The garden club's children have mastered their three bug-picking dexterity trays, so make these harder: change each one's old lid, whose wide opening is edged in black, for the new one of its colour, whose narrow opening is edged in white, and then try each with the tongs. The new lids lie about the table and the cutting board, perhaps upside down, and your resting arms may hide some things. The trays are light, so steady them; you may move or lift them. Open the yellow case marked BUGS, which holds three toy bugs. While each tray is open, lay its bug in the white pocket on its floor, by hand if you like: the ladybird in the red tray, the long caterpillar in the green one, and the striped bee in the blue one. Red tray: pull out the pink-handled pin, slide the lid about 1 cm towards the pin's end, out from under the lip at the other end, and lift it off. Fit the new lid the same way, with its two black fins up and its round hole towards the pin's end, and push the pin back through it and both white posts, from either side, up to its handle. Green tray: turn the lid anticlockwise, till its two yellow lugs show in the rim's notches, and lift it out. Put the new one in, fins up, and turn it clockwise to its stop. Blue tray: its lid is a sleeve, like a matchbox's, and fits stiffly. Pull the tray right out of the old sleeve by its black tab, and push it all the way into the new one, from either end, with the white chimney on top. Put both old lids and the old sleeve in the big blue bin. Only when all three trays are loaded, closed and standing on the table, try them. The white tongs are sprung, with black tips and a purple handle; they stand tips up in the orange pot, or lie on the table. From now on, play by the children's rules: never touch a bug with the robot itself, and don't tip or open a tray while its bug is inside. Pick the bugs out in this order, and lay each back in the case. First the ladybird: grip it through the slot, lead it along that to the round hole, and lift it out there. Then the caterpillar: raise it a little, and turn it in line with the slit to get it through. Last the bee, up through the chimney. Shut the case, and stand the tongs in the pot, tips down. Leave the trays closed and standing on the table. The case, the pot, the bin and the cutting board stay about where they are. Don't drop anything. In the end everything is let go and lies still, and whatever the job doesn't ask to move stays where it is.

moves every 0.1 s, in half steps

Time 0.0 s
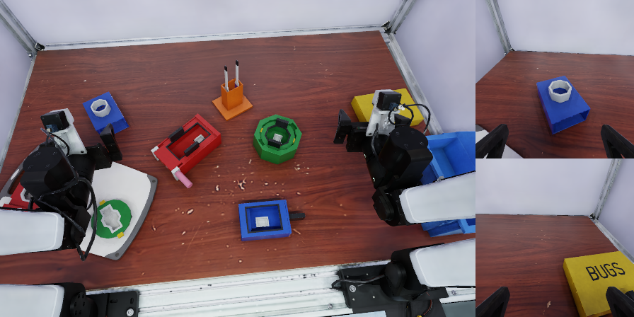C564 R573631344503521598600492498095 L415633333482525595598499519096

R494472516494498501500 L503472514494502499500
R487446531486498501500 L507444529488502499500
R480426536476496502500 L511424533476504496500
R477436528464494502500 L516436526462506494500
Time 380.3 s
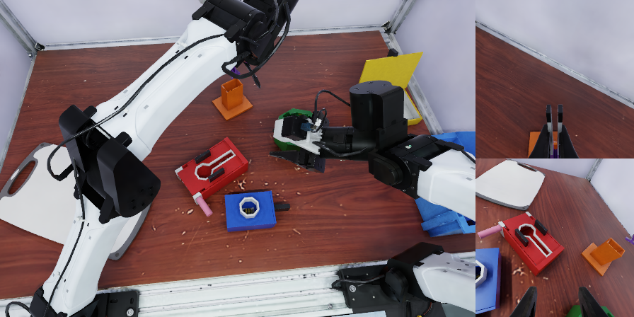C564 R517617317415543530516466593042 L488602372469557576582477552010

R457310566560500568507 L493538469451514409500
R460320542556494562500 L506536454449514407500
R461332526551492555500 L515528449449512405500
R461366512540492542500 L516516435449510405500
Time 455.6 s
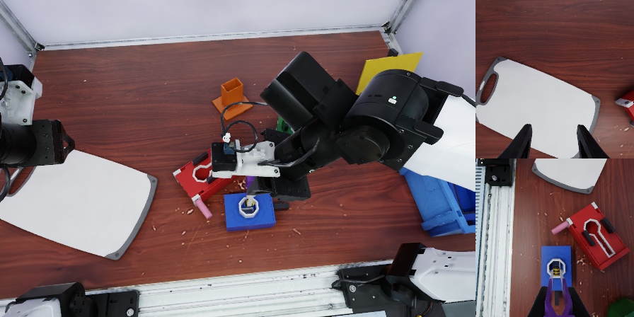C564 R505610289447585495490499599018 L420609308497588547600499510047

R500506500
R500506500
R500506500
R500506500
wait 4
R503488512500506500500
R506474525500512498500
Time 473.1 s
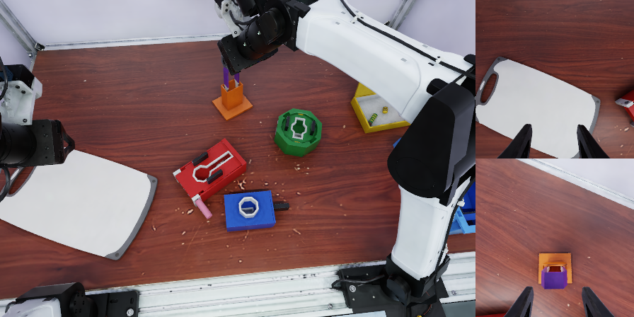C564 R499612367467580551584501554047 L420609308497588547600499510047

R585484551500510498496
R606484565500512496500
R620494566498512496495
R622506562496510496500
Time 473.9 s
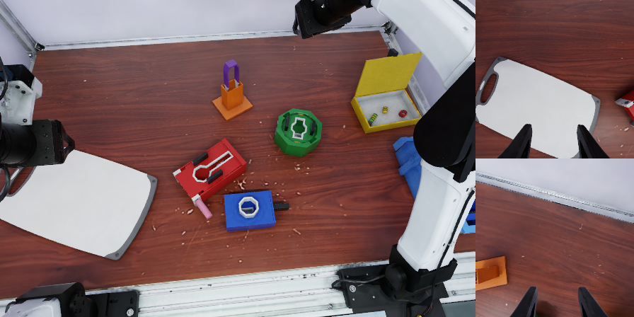C564 R540608387478580556593499537038 L420609308497588547600499510047

R627534533494508497495
R628532529494506497500
R626534522494506497500
R627538519494506499500
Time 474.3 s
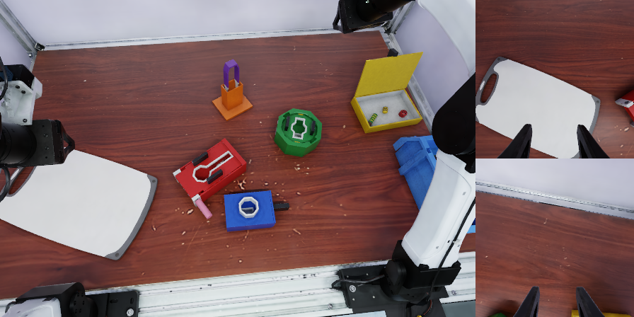C564 R564610392484581557596499528035 L420609308497588547600499510047

R626542510494506499495
R622542506494506499495
R604542500494504499500
R589544499496502502500
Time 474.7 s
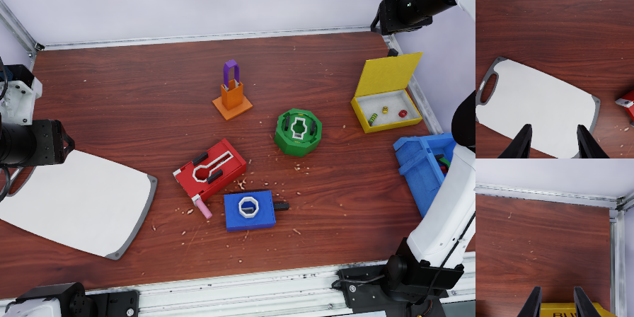C564 R587613392489581557598499520031 L420609308497588547600499510047

R559544498496500502500
R538546498
R512546499494496501500
R500544500494494501500
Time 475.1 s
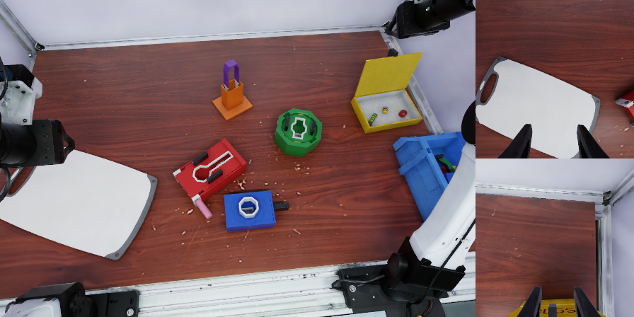C564 R595614392490581558598499518031 L420609308497588547600499510047

R492538503496494502500
R490536503496496502500
R490536501496496502500
R490536501494496501500
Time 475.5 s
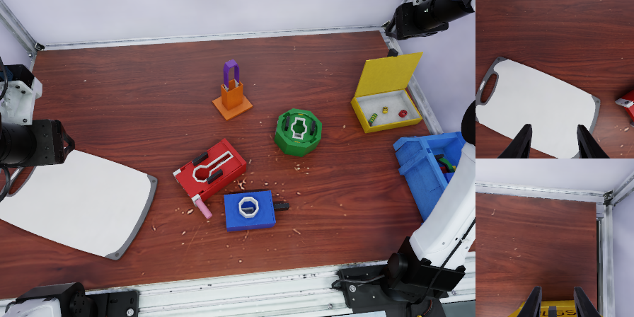C564 R595616392490581557598499519031 L420609308497588547600499510047

R494530499494498501500
R496520502
R498508500
hold
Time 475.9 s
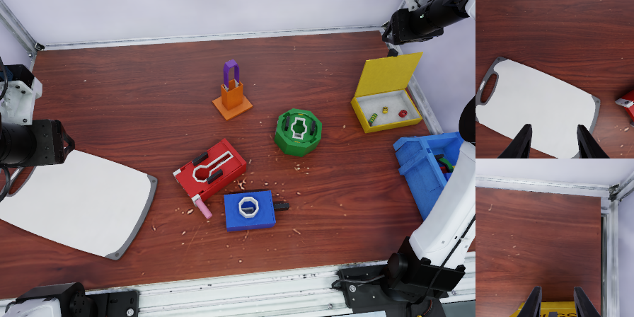C564 R595619392489582555598500520031 L420609308497588547600499510047

hold
hold
R492524503500498500500
R485548507
R487562509500496500500
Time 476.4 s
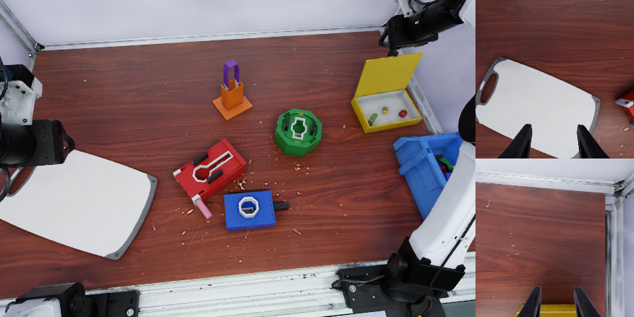C564 R594625391488583554598501520031 L420609308497588547600499510047

R491556513
R506526503
R517504486506502499500
R520488456500502498500
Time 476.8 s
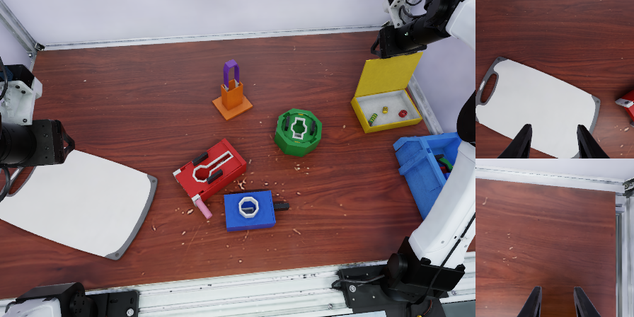C564 R593630392487581557598500522031 L420609308497588547600499510047

R521482430494502497500
R523482414490502497500
R525480412490502497500
R523482414490502497500
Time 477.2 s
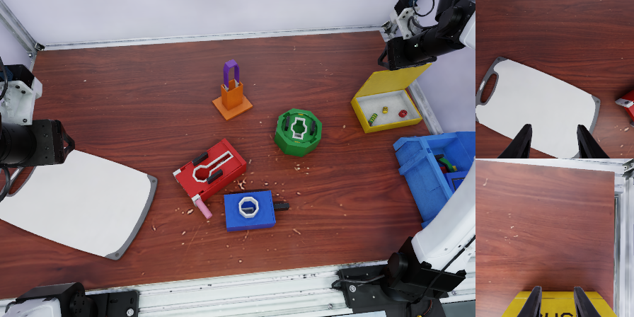C564 R595630381487584553598501521031 L420609308497588547600499510047

R522478418492500497500
R520482420494500497500
R520486422496500496500
R518498423494500495500
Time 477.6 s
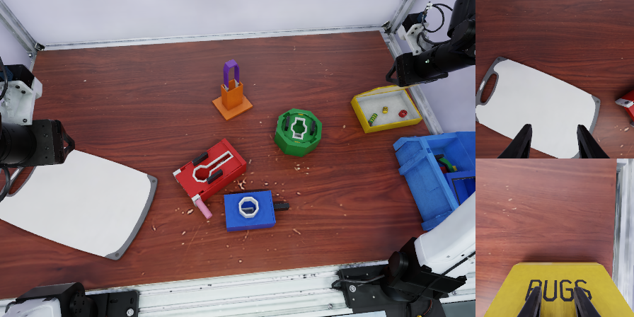C564 R598632369488587548598502521031 L420609308497588547600499510047

R517506431
R518514441496500496500
R519520446498500496500
R518522458498500496500
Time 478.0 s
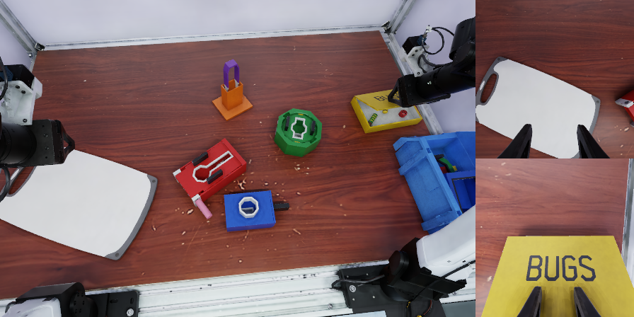C564 R599638358488589543598502521031 L420609308497588547600499510047

R515520467498500496500
R512512479
R511506487503500494500
R511506489
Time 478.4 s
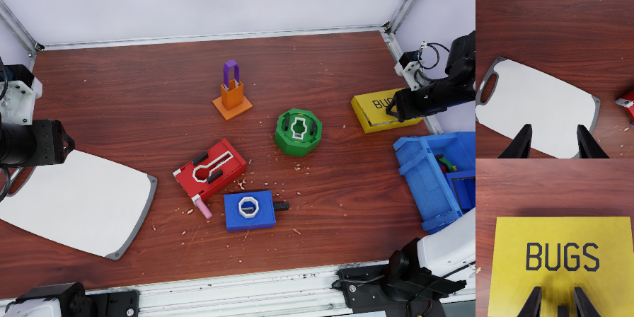C564 R600644354488590541597503522031 L420609308497588547600499510047

R513502493
R513500493502502496500
R513502495
R513504495498504496500
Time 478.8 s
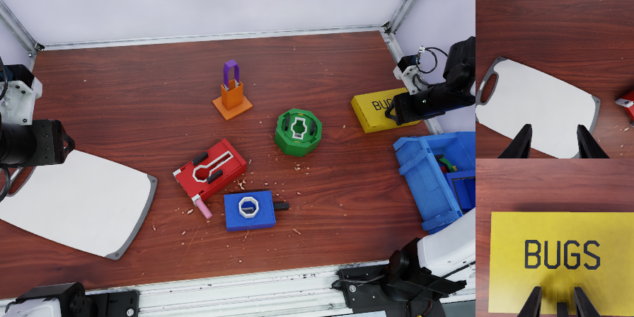C564 R600646354489590542597502522031 L420609308497588547600499510047

R511508493
R511510493
R511510493
R511508493496504496500
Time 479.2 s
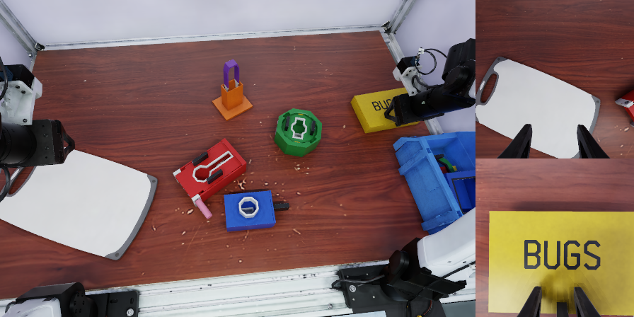C564 R600647354489590542597501522031 L420609308497588547600499510047

R511506493
R511504493496504498500
R511504493496504498500
R511504493496504498500
R509506493496504498500
R509504493
R509504493
R507504493
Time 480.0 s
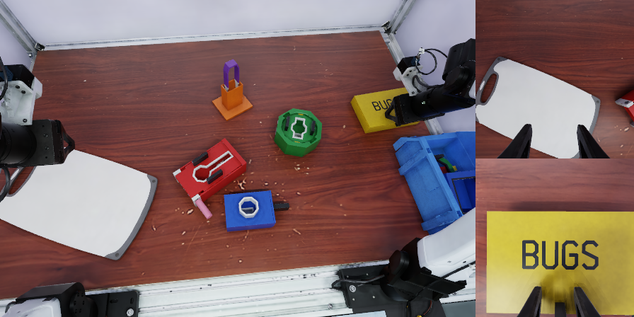C564 R601647354490590542598501522031 L420609308497588547600499510047

R505504492
R503504494
R501504494
R501504494
R501504494
R501504494
R501504494
R501504494
R501504494
R500504496
R500502496
R500502496
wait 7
R503480492
R503456488
R504430482
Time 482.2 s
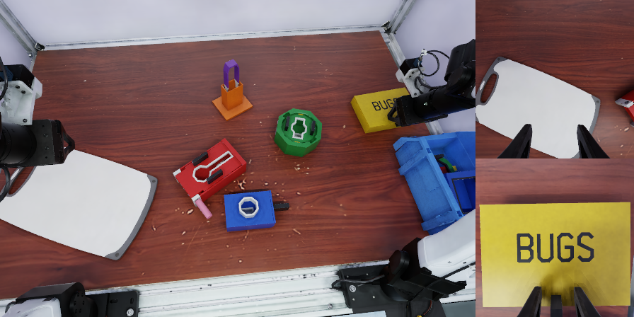C564 R602647350492592538598501519031 L420609308497588547600499510047

R499404488
R493384505510494501500
R492372523520490502500
R487396529522490502500
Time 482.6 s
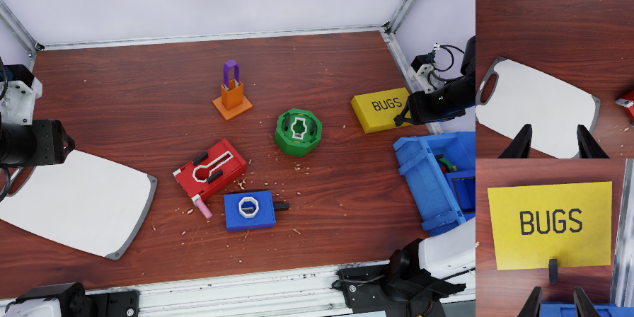C564 R604638346494594533599500517031 L420609308497588547600499510047

R485424527520490504500
R483444528520490504500
R487446535522490504500
R488444541524490502500
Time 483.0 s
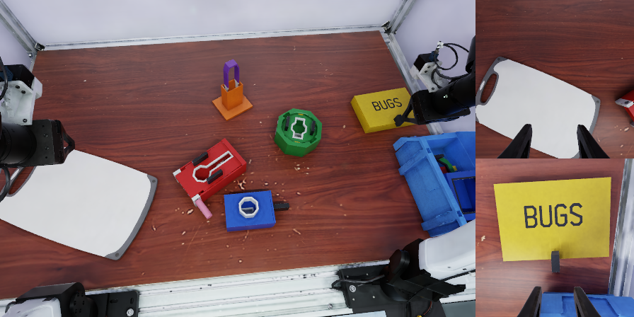C564 R604636344494595531599501517031 L420609308497588547600499510047

R488444543526490503500
R488448541524490502500
R487460533520492504500
R490478523512494503500
